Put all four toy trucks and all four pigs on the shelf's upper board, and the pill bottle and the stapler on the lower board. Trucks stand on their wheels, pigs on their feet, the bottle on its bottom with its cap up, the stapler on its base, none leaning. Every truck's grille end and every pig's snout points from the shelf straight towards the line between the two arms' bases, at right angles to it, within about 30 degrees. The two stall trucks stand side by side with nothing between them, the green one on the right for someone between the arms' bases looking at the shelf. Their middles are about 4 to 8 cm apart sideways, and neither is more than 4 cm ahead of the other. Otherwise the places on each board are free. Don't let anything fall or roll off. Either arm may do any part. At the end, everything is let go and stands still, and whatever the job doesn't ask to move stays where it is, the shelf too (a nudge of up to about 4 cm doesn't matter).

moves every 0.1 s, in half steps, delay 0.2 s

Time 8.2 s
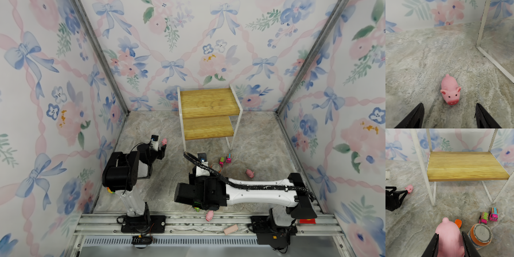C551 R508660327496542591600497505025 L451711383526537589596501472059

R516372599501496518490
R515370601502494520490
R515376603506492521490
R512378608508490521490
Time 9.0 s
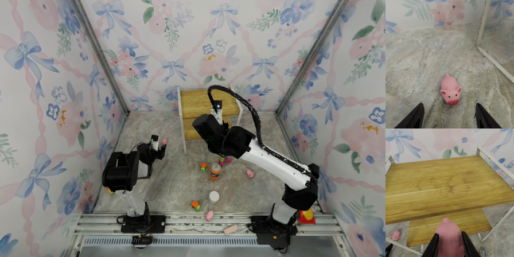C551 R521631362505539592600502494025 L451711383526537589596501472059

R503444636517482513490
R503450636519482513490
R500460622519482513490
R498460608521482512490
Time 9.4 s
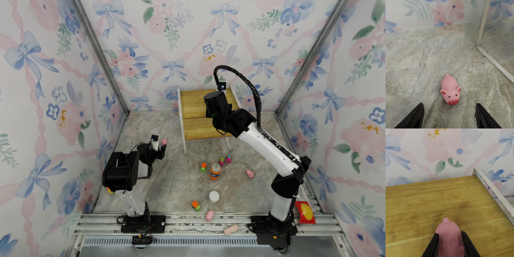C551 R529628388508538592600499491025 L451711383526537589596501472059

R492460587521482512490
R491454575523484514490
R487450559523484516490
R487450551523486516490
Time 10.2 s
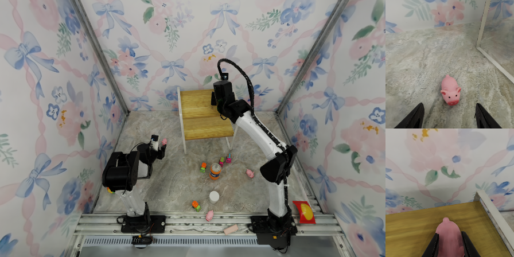C551 R536634412509535593600496492025 L451711384526537589596501472059

R479488518510488510490
R481498516508488509490
R480498512506488509490
R479496510503488508490
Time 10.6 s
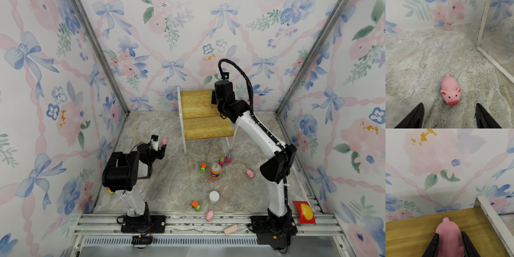C551 R536634415509532594600498491025 L451711384526537589596501472059

R481498506501488506490
R481496506501488506490
R481496506501488506490
R481496506501488506490
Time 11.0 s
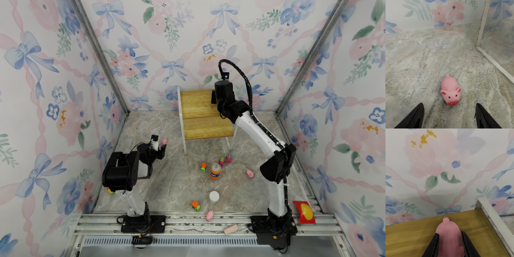C551 R536634415509530595600499491025 L451711384526537589596501472059

R482496503501488506490
R484496503501490504490
R486496501503492504490
R488496500
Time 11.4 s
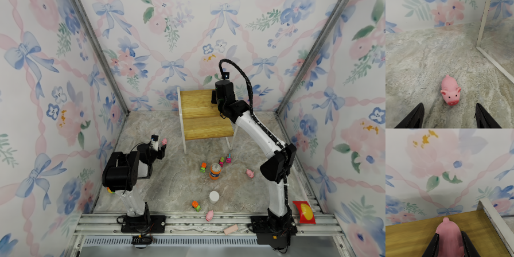C551 R536634416507531595600500493025 L451711384526537589596501472059

R492498499
hold
hold
hold
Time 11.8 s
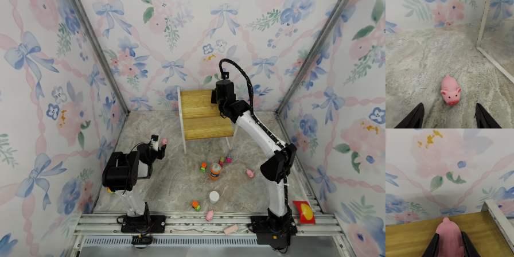C551 R535634416503531595600501496025 L451711384526537589596501472059

hold
R502498498
R501498496
R501498496
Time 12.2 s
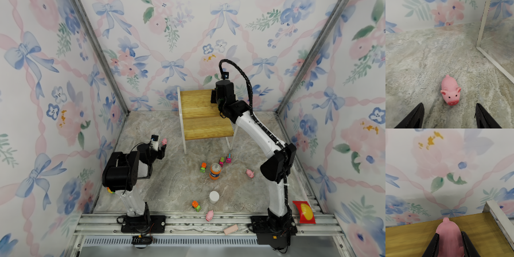C551 R535634417503530595600502496025 L451711384526537589596501472059

R501498496
R501498496
R502498498
R502498498498500498530 L501506516502498500500
R501498496498500498530 L502510534504496501500
R504494487497502496525 L504520546
R507480482500504498500 L508528545
R509470470 L511528539500498498500
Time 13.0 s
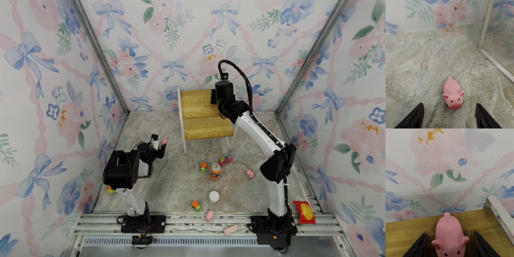C551 R534636416503532595600500497053 L450711386524536590596502473059

R509460460 L510528535
R506446444500500500500 L510524533
R504430436501498504500 L509526529
R506410420505492505500 L510524521498500498500
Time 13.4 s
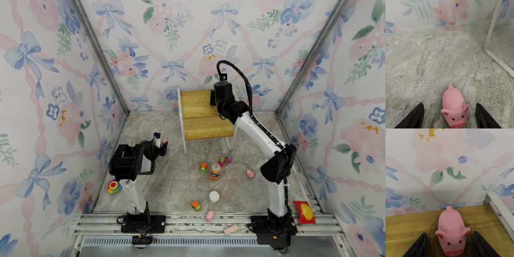C551 R533636413504534594600497497053 L452716392524536590596502474059

R506392409508484509500 L509522515
R521390407508480513500 L506516509
R532406411506476511500 L503512506
R542434431505482507500 L503510504
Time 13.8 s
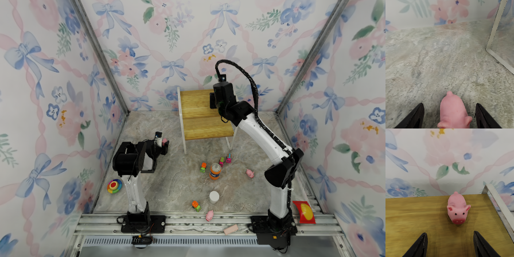C551 R532630402499538593600495503053 L453718395524536590596502474059

R542454450505488505500 L503510504
R528468475505494505500 L503510504
R521472490507498505500 L502510502
R512470500507500507500 L502510502
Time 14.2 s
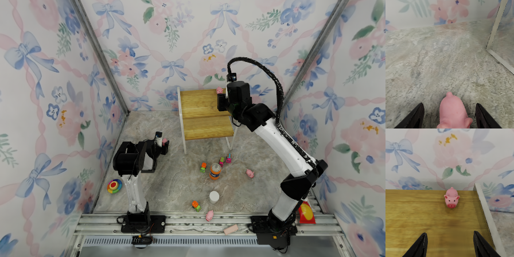C551 R536622390489538592599497513053 L453718396524536590596502474059

R512468500507500507500 L502506500
R514462499510500508500
R514460499510502508500
R514460499510502508500
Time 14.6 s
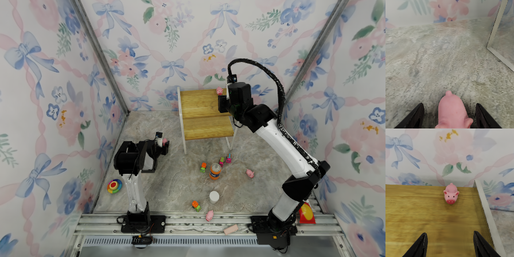C551 R537624390489539591599496514053 L453720396524537590596501474059

R508462499510502508500
R504468497509500506500
R502474500507500507500
R500482500505500505500
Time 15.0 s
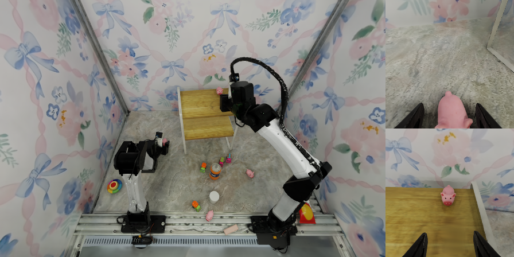C551 R538622390489538592599497513053 L453720396524537590596501474059

R498492502
hold
R498504502
R498506502
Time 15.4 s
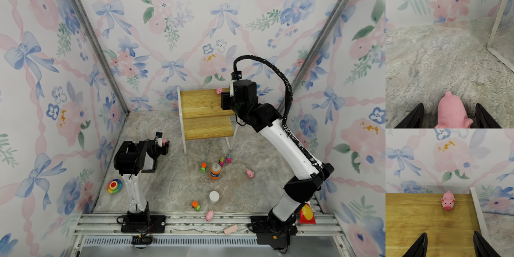C551 R538618390488535593599499513053 L453720396524537590596501474059

R498506502
R498506502
R498506502
R498506502
R498506502
R498506502
R498506502
R507506484498490498500 L502500500498500500460
R516506465495482497500 L504500499498500500460
R543506433497472494500 L504500499498500500460
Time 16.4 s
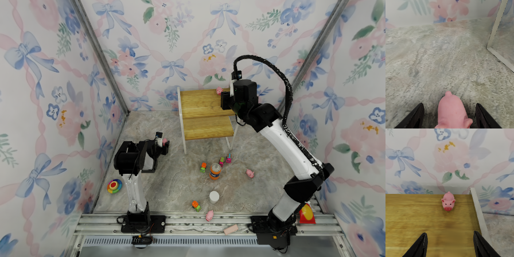C551 R538618390487534593599500514053 L453720396524537590596501474050

R562498407501466492500 L504500499498500500475
R575510391504460491500 L497494486492500499475
R573522389506458491500 L495488474484500501475
R556566408502456489500 L496452478482498501490
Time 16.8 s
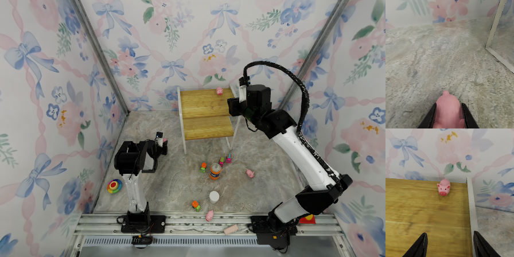C551 R547620380479538590597499524053 L454720396524537590596501473027

R540598428500456488500 L499418482484496501490
R524630445496456489500 L503388495488496500490
R517642450494458489500 L509374506490496500490
R515638450497460492500 L512370510490496500490
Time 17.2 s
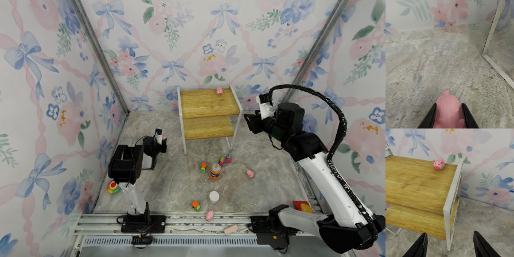C551 R562630365467538586593496537053 L454709395523539589597501474026

R515632450501460496500 L511374504488496500490
R515630450504462497500 L510378500488494500490
R515632448504462497500 L512376498488494500490
R513632447504464497500 L513372494488494500490
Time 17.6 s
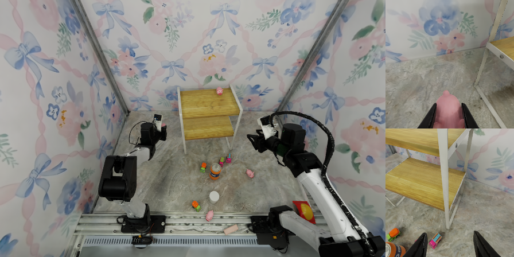C551 R570654358458545579587496549053 L457684400523535591597502475026

R513634447502466500500 L513366492490494500490
R512636443502468502500 L510364488490492500490
R513638441502470502500 L509364484492492501490
R510626441502474502500 L517366481492492501490
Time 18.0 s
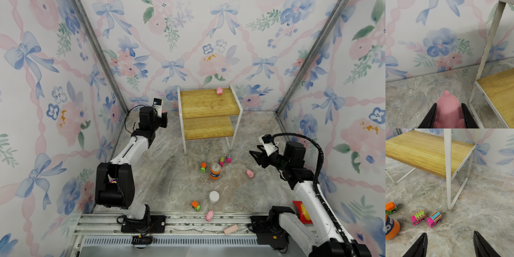C551 R575674351451546574583497556053 L460663403522534591597502476026

R506610444502478500500 L521370482492492501490
R499592451500482500500 L541392488491492504490
R498582454496486499500 L557422498487492505490
R491558465494488501500 L587466506483494507490
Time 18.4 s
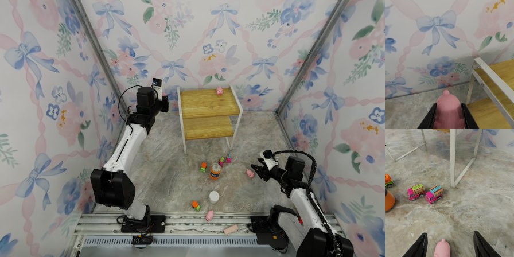C551 R581696343447547571579498561053 L465630404520528594598502478026

R487536474494490503500 L604490511481494508490
R484520479497490505500 L618514513483496507490
R484518479495492505500 L623526514485496507490
R483522477493492507500 L610542514487496505490
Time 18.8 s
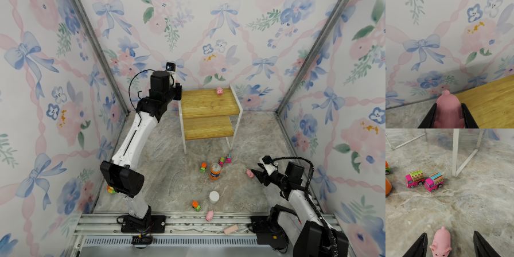C551 R583702341447548570578496562053 L484617407522528593597503476026

R483524477491492508500 L599548516488496502490
R486520480491494506500 L572550515490496502490
R490512488493496505500 L558542516492496499490
R494508491494498503500 L539532515495496497490
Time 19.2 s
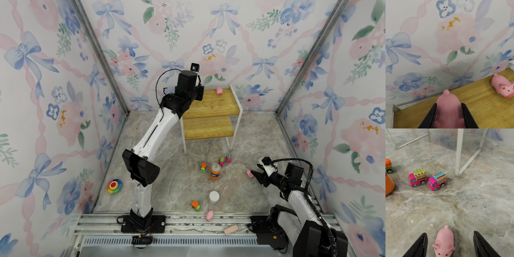C551 R582704340445548569577496564053 L506623409525532591596503472026

R495508493494498503500 L533526514
R497506494 L521526512
R499504496 L517520513499498496490
L508516513
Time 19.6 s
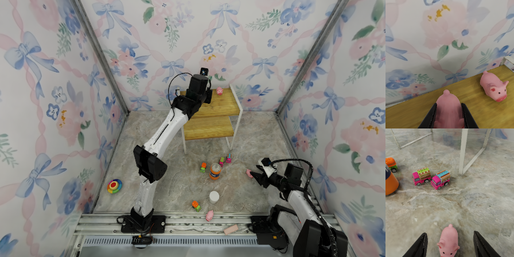C551 R581705339443548567576499565053 L515630412525535590596502472026

L505516513
L500524510500498500490
L498532509496498503490
L497526505
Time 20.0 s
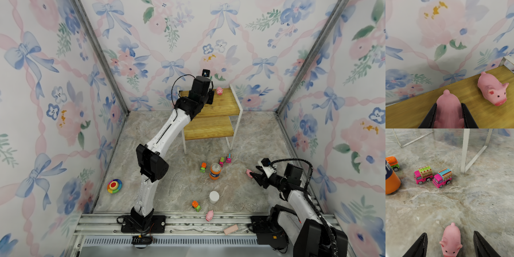C551 R581705338443549566576500566053 L517632413526534590596501472026

L494510503
L494506503
L494506501
L494508501
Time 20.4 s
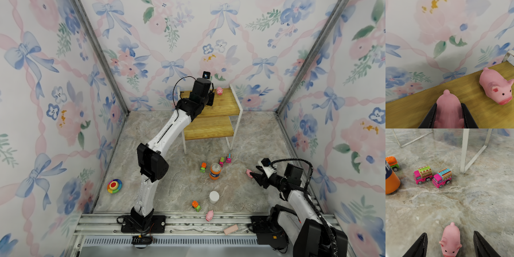C551 R581705338443549566576500565053 L518635414525536590596501472026

L494508501
L494506501
L494502499
L494502499
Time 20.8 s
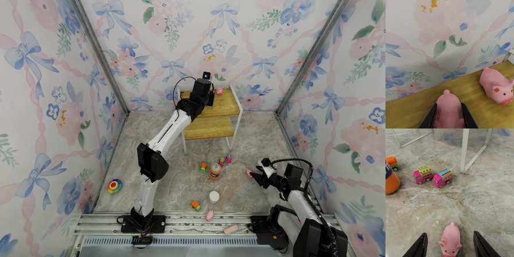C551 R581705338443549566576500565053 L518636414525536590596501472025

L496502499
L495502497
L497502496
L497502496
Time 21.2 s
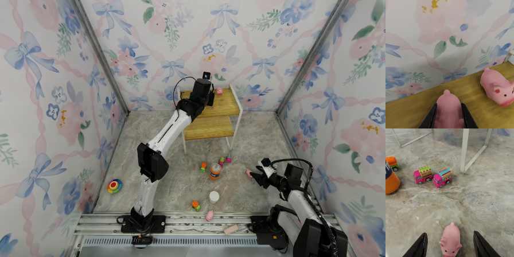C551 R581705338443549566576500565053 L518636414525535590596501473025

L497500494
L497502496
L497502496
L497502496
R500504510508498499500 L497502496498500502530
R499510518514494497500 L497500496498500500530
R500524520511492496500 L493496485496500503525
R497534515509492496500 L490480477498498502500
R496532511509492496500 L485464464
R496530509509494496500 L482450457500498500500
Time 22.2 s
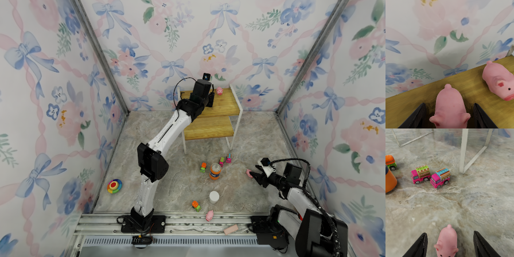C551 R581708340442548565575500567053 L517638413524539589596503473054

R494526509509494496500 L486430437504504497500
R493526507507494495500 L490414423505508493500
R491524506506496497500 L485410409508512490500
R491522504506496497500 L484416403510516490500
